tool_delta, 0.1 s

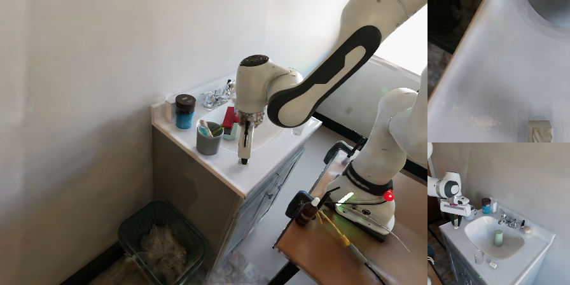R 189 545 549, 16 99 -4, 21 0 98, 33. Camera 579, 10 66 74, 99 -15 0

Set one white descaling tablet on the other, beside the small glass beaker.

R505501507500503500499
